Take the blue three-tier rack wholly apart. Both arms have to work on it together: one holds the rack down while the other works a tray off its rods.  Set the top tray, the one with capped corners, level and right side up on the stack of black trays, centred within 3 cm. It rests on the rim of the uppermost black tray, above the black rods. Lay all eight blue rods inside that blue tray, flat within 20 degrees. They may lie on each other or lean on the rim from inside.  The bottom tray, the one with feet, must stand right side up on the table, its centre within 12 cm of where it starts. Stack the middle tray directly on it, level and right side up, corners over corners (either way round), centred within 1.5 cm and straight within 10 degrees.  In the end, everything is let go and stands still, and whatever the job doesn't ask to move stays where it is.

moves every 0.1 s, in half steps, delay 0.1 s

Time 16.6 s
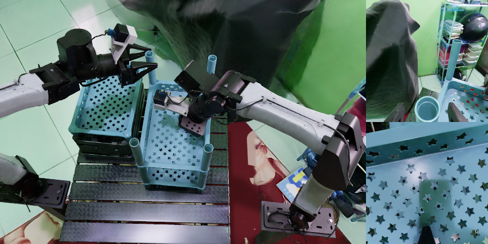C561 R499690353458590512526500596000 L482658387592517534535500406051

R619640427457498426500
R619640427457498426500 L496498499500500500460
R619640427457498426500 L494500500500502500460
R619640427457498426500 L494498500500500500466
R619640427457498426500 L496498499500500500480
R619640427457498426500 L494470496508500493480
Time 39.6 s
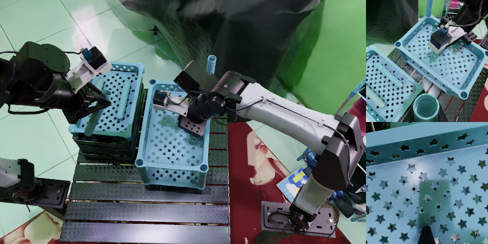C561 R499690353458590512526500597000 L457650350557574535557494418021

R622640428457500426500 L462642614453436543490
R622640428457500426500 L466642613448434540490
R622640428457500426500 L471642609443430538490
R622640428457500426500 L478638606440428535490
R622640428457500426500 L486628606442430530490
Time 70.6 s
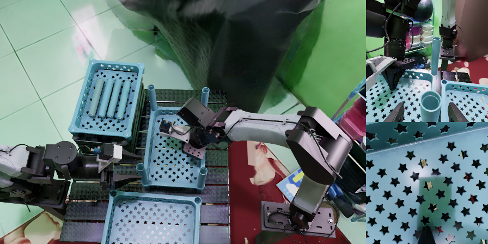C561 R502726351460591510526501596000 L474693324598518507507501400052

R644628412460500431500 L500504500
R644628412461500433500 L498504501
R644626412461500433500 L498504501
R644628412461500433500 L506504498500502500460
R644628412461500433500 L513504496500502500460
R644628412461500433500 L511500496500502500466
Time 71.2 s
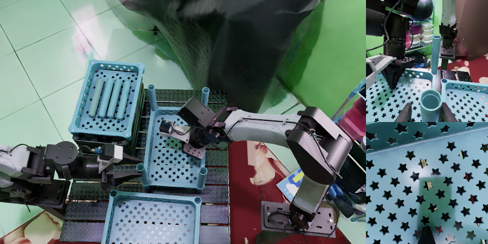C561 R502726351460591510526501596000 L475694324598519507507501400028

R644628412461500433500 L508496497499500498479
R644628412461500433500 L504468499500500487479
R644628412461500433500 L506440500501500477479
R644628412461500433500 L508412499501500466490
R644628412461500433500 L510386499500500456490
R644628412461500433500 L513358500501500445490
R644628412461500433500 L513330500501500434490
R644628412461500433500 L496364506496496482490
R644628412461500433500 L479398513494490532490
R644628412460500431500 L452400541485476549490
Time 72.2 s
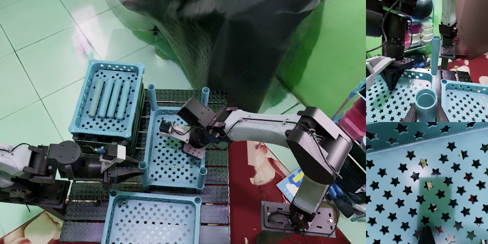C561 R501726351460591510526501596000 L476687324598518507507501400021

R644628412460500431500 L425488565475462578490
R644628412460500431500 L408592585467452604490
R644628412460500431500 L400620592462446609490
R644626412460500431500 L397582591462444597490
R644626412460500431500 L399546588464442583490
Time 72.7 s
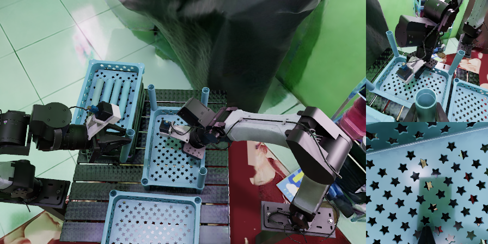C561 R501726351460591510526501596000 L467672337583549524531495405021

R644628412461500433500 L407532588461442574490
R644626412461500433500 L415528587461440566490
R644628412461500433500 L426538588456438559490
R644628412461500433500 L435542585452436554490
R644628412461500433500 L444550586448434547490
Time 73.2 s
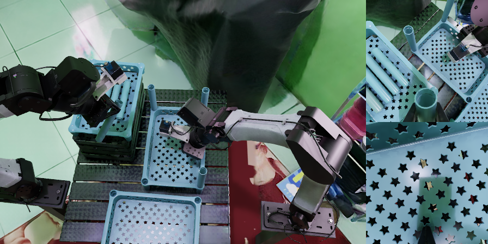C561 R501726351460591510526501596000 L457673359545582535566496425021

R644628412460500431500 L454552585446430541490
R644628412461500433500 L458560583442426536490
R644628412461500433500 L463562580442424534490
R644628412460500431500 L473564585444428527490
R644628412460500431500 L485564589448432521490
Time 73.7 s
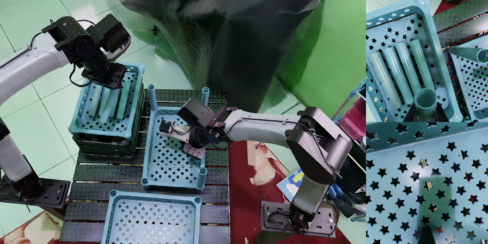C561 R501726351460591510526501596000 L454683383512597520593497463021

R644626412461500433500 L490570560454452515490
R644628412461500433500 L491576530459470511490
R644628412461500433500 L480564492466486511490
R644628412460500431500 L482544483475492508490
R646628412460500431500 L484524482484494508490
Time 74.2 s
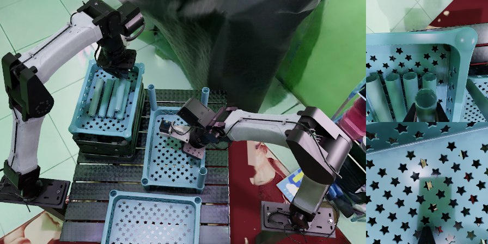C561 R501726351460591510526501596000 L454696398503600502599498486021

R644628412461500433500 L484518482485494507490
R644628412461500433500 L482518483486494509490
R644628412460500431500 L482518483486494509490
R643628410461500433500 L482518483488494508490
R644628412461500433500 L482516483488494508490
R644626412461500433500 L482516485488496508490
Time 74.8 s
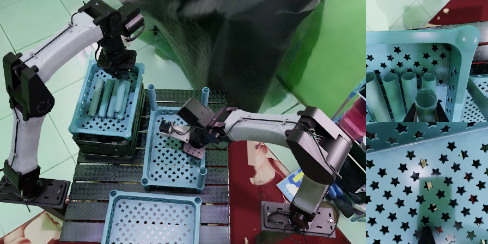C561 R501726351460591510526501596000 L454697397503600500599498487021

R646628412460500431500 L487512487491496505490
R644628412460500431500 L493508492493498504490
R644628412461500433500 L496502495
R644626412461500433500
R644628412461500433500 L503496501
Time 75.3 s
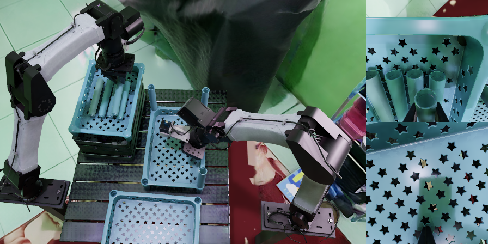C561 R501726351460591510526501596000 L452699395499600495599501489021

R644628412460500431500 L503494503
R644628412461500433500 L503494503
R644628412461500433500 L503494503
R644628412461500433500 L503494503
R644628412461500433500 L503496503
R644628412460500431500 L503496501
R644628412461500433500
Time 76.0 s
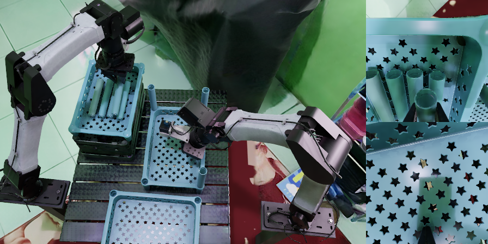C561 R501726351460591510526501596000 L452699396499600495599501489021

R644628412461500433500
R644628412461500433500 L501500502502500499514
R644628412461500433500 L502500499502500499510
R644628412461500433500 L506468511517512494508
R646628412460500431500 L514438523532522489500
R644628412461500433500 L532410525553542474500
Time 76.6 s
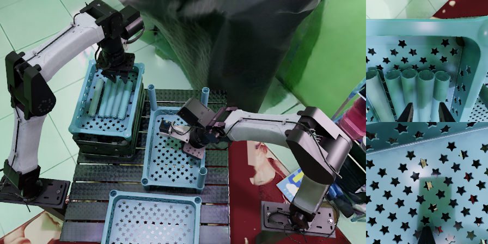C561 R501726351460591510526501596000 L452698396499600496599500488031

R644628412461500433500 L551386525571560460500
R644628412461500433500 L556394505580574448507
R644628412461500433500 L559414495582580443507
R644628412461500433500 L556440484579582445509
R644628412460500431500 L561448480578584443505
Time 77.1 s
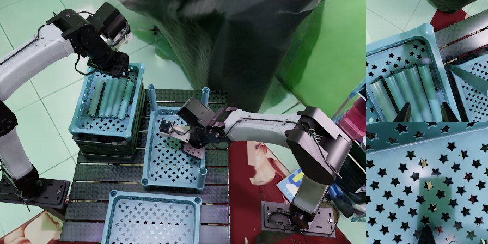C561 R501726351460591510526501596000 L455685393525593525588489453038

R644628412461500433500 L563446473578584443507
R644626412461500433500 L563438467581586439505
R644628412461500433500 L560422472586580434507
R644628412460500431500 L558410477588574429505
R644628412461500433500 L567428499582552422500
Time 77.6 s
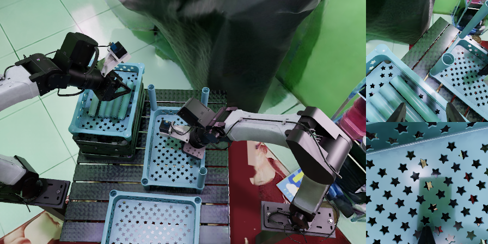C561 R501726351460591510526501596000 L460685382565569533553491416048

R644628412461500433500 L579452516575534416500
R643628410460500431500 L591498527551518439500
R644628412460500431500 L596522536531508460500
R644628412461500433500 L587520528517506475500
R644628412461500433500 L566508520512504485500
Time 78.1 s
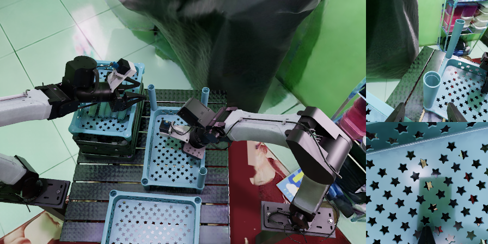C561 R501726351460591510526501596000 L473694384585542532536498407050

R644628412461500433500 L539478517515500487500
R644628412461500433500 L526460515516500486500
R644628412461500433500 L516458511515498487500
R644628412461500433500 L512462511513500487500
R644628412460500431500 L512462511513500487500
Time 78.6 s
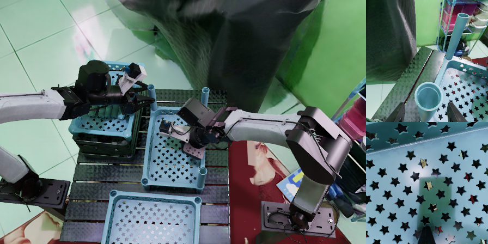C561 R501726351460591510526501596000 L477698385585542531536498407050

R644628412461500433500 L514462510513500487500
R644628412461500433500 L511466509511500488500
R644628412461500433500 L508474506508500491500
R644628412461500433500 L505486503504500494500
R644628412461500433500 L503494501
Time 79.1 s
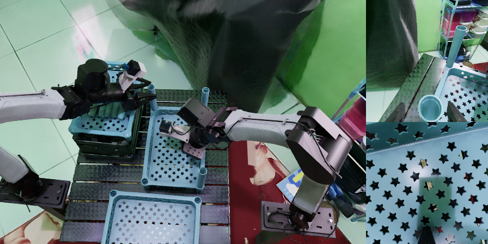C561 R501726351460591510526501596000 L479694386587536533536500407050

R644628412461500433500
R644628412460500431500
R644626412461500433500
R644628412461500433500 L499504498
R644628412460500431500 L499504498
R644628412460500431500
R644628412461500433500 L497504499
R644626412461500433500 L497504499
R644628412460500431500
R644628412461500433500
R644628412461500433500
R644628412460500431500
R644628412461500433500
R644626412461500433500
R644628412461500433500
R644628412461500433500 L499502498499500503460
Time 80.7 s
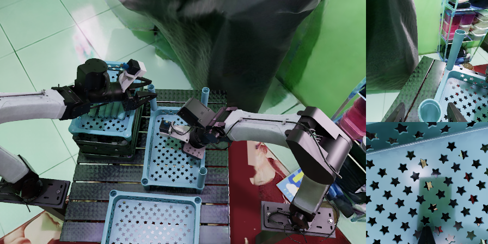C561 R501726351460591510526501596000 L479693386588535533536501407050

R644628412460500431500 L501504497499500503460
R644628412461500433500 L501500497501500502468
R644628412461500433500 L502500499500500500480
R644628412461500433500 L504472501508500493480
R644628412460500431500 L508444504514502485480
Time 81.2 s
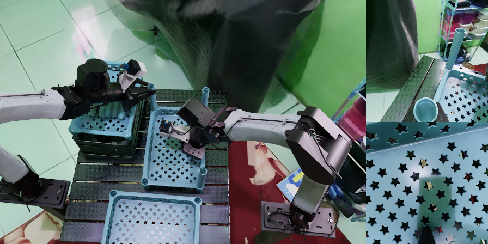C561 R501726351460591510526501596000 L479694386587535533536500407021

R644628412460500431500 L513418506522502478490
R644628412461500433500 L516390510529502472490
R644628412461500433500 L520364510534502463490
R644628412461500433500 L523338513542502456490
R644628412461500433500 L498348501511498488490
R644628412461500433500 L473356488479492520490
R646628412460500431500 L435356488468480538490
R646626414460500431500 L396412486458468556490
R646628414460500431500 L361536481436458580490
R646628414460500431500 L343606489424450595490
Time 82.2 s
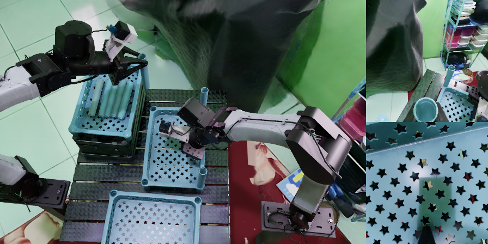C561 R501726351460591510526501597000 L474661387582542539543499410021

R646628414460500431500 L339604490425446592490
R646628412460500431500 L343576489432446586490
R646626414460500431500 L360554490437446576490
R646628414460500431500 L373544492438442567490
R646628414460500431500 L398550496439438556490
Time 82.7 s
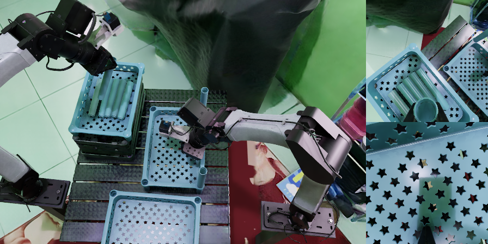C561 R501726351460591510526501597000 L451669390540585534571495430021

R646628414460500431500 L416556500438434548490
R646628414460500431500 L441564507441432532490
R646628414460500431500 L461568515447430519490
R646628414460500431500 L468574513455432511490
R646628414460500431500 L476574510462436506490
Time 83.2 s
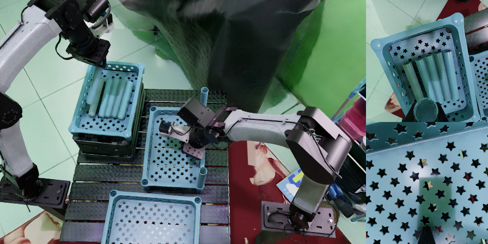C561 R501726351460591510526501597000 L441679396511598513594494465021

R646626414460500431500 L480580502463456510490
R646628412460500431500 L484590495461474515490
R646628412460500431500 L486584490465488516490
R646626414460500431500 L487570485471494514490
R646626414460500431500 L486540484480496509490
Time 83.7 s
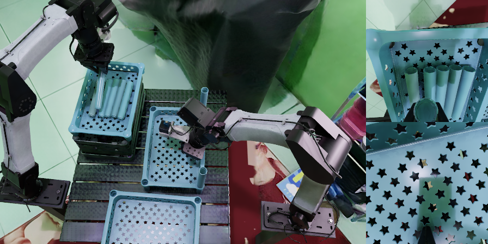C561 R501726351460591510526501597000 L439693399504600499599496487021

R646628414460500431500 L487522485485496505490
R646628414460500431500 L487518485487496504490
R646628414460500431500 L489518485487498506490
R646628414460500431500 L489518485487498506490
R646626414460500431500 L489518485489498506490
R646628412460500431500 L489516485489498506490
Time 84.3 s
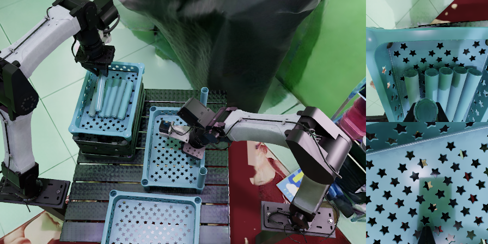C561 R501726351460591510526501597000 L439695399503600496599496488021

R646628414460500431500 L492512488491498505490
R646628414460500431500 L496504493494500502490
R646628414460500431500 L497500497
R646628414460500431500
R646628414460500431500
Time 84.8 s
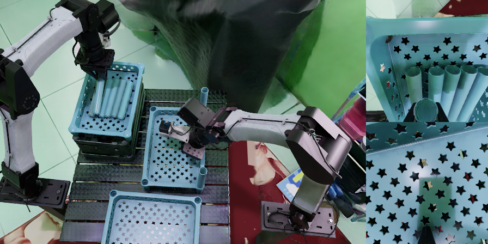C561 R501726351460591510526501597000 L438697397501600491599498489021

R646626414460500431500
R646628414460500431500
R646628414460500431500
R646628414460500431500
R646626414460500431500
R646628414460500431500
R646628414460500431500
R646628412460500431500
R646628412460500431500
R646628414460500431500
R646628414460500431500
R646628414460500431500
R646628414460500431500
R646628414460500431500 L500500500500500500514
R646628414460500431500 L500500500500500500510
R646626412460500431500 L505470509516508497509
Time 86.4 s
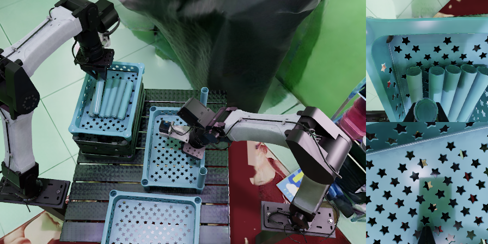C561 R501726351460591510526501597000 L438697397501600491599498489026

R646628414460500431500 L510442518529516492500
R646628414460500431500 L535418497547532476500
R646626414460500431500 L559400474561544463500
R646626414460500431500 L577416422568556452505
R646628414460500431500 L591440392568562444505
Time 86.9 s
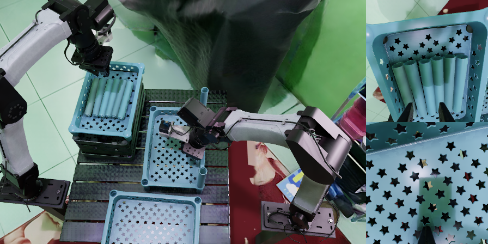C561 R501726351460591510526501597000 L441687393511599508596491473031

R646628414460500431500 L589470376563562443507
R646628412460500431500 L592478377563560441500
R646628414460500431500 L595474380562556439506
R646628414460500431500 L594468378563554437500
R646628414460500431500 L594458378564554432506
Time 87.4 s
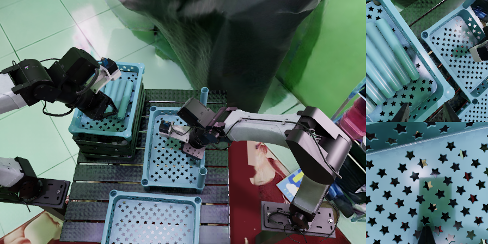C561 R501726351460591510526501597000 L453685360547585525570481431041

R646628414460500431500 L592452377563552431500
R646628414460500431500 L597442373560550425506
R646628414460500431500 L600434370556550420500
R646628414460500431500 L610436386545544420505
R646628414460500431500 L617436402536536418500
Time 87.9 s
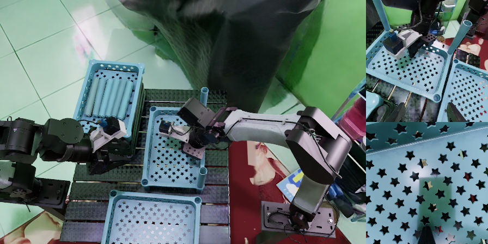C561 R501726351460591510526501597000 L467685328582555516525492403049

R646628412460500431500 L637440442526522420500
R646628414460500431500 L651446465519514422500
R646628414460500431500 L658468494511506431500
R646626414460500431500 L658478507505502437500
R646628414460500431500 L640480515501500453500
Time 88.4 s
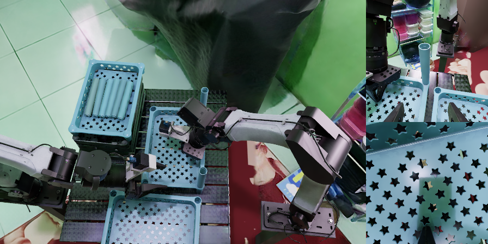C561 R501726351460591510526501597000 L493694318594533509509502400051

R646628412460500431500 L626474513499500466500
R646626414460500431500 L595452507499502471500
R646628414460500431500 L571456506499500477500
R646628414460500431500 L539468502500500481500
R646628414460500431500 L522474501499500485500
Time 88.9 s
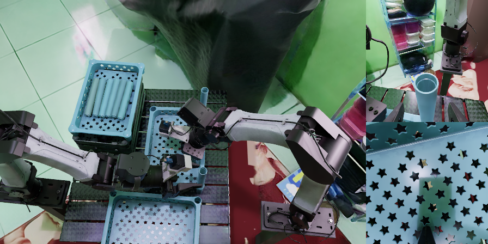C561 R501726351460591510526501597000 L514698320596525510510502401051

R646628414460500431500 L509476501499502485500
R646628414460500431500 L507472502499502485500
R646628412460500431500 L508472499499500485500
R646628414460500431500 L508474499499500485500
R646628414460500431500 L506476498500500487500
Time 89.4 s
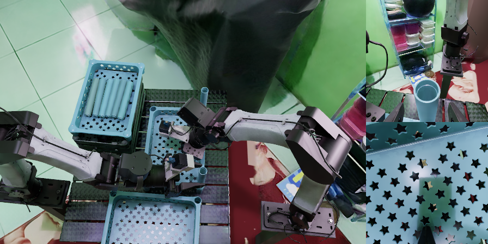C561 R501726351460591510526501597000 L515698321597524510510502401051

R646628414460500431500 L506480498501500489500
R646628412460500431500 L502486499500500494500
R646628414460500431500 L502494499
R646628414460500431500
R646628414460500431500
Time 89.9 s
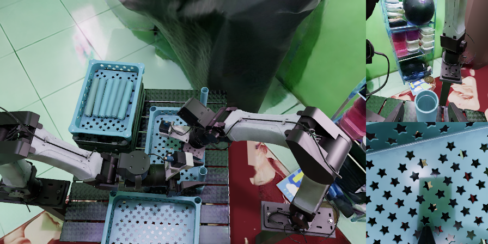C561 R501726351460591510526501597000 L516694321598518510510501401051

R646628412460500431500
R646628414460500431500
R646628414460500431500
R646628412460500431500 L500502500501500502460
R646626414460500431500 L501502504501500502460
R646628414460500431500 L501502504501500502466
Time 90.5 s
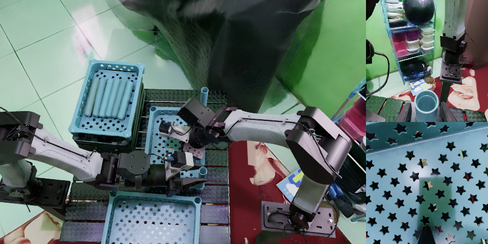C561 R501726351460591510526501597000 L516695321598518510510501401028

R646628414460500431500 L501502504501500502479
R646628414460500431500 L503470503501500489479
R646628414460500431500 L505436503499500477479
R646628414460500431500 L505406503499500466490
R646626414460500431500 L507374502498500456490
R646628414460500431500 L507342502498500444490
R646628414460500431500 L507310502497500434490
R646628414460500431500 L491342503499500484490
R646628412460500431500 L472376505501498534490
R646628414460500431500 L412376502498496545490
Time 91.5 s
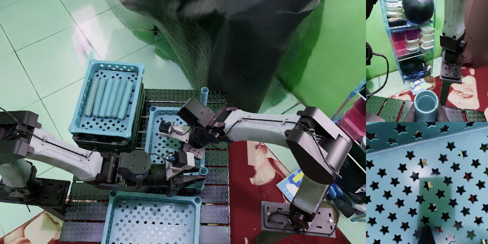C561 R501726351459591510526501597000 L516692320597521510510502400021

R648628413462500430500 L352412498498494551490
R648628413462500430500 L301522498494492570490
R648628413462500430500 L291588500492490583490
R648628413462500430500 L294600522486480585490
R648628413462500430500 L297582542484470579490
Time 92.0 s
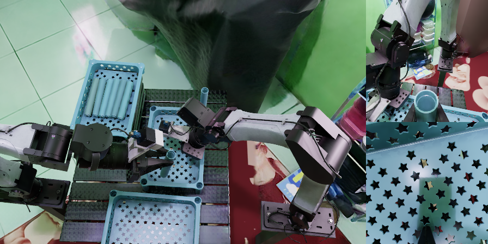C561 R501726351459591510526501597000 L491668320591539510511501401021

R648628413462500430500 L316558576478454573490
R648628413462500430500 L332534602476444567490
R648628413462500430500 L352520625474432561490
R648628413462500430500 L361520626471430558490
R648628413462500430500 L380530622464430556490
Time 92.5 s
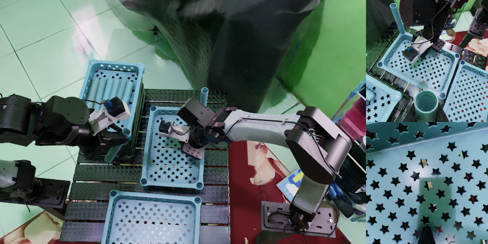C561 R501726351459591510526501597000 L464670338566570528541497409021

R648628413462500430500 L397538621459430554490
R648628413462500430500 L414550615451428548490
R648628413462500430500 L425552611447426543490
R648628413462500430500 L437560603441422538490
R648628413462500430500 L448564597438420535490
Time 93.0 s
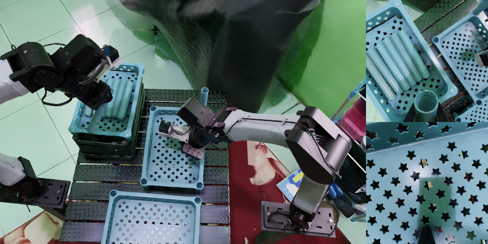C561 R501726351459591510526501597000 L450675369527591531581496442021

R648628413462500430500 L463566599439422531490
R648628413462500430500 L474566601442426528490
R648628413462500430500 L484570573449448519490
R648628413462500430500 L487574538458468512490
R648628413462500430500 L479560492466484511490
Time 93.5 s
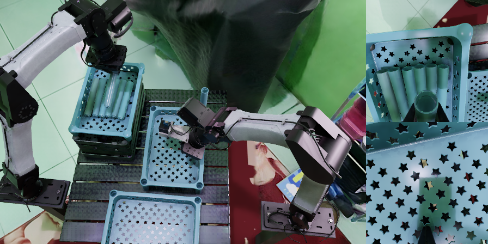C561 R501726351459591510526501597000 L449690398505599509599497483021

R648628413462500430500 L480536479474490511490
R648628413462500430500 L482516477484494508490
R648628413462500430500 L480508477485494507490
R648628413462500430500 L480504477488494508490
R648628413462500430500 L480504477488494508490
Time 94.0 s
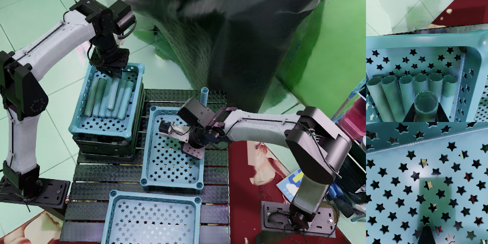C561 R501726351459591510526501597000 L449696399503600501599497486021

R648628413462500430500 L480504477488494508490
R648628413462500430500 L480504477488494508490
R648628413462500430500 L480504479490496508490
R648628413462500430500 L486502484494496506490
R648628413462500430500 L491504490495498504490
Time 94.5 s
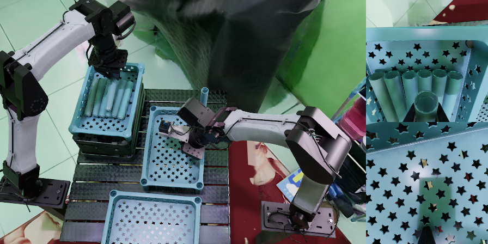C561 R501726351459591510526501597000 L447696397501600498599499488021

R648628413462500430500 L494504494
R648628413462500430500 L497502497
R648628413462500430500
R648628413462500430500
R648628413462500430500
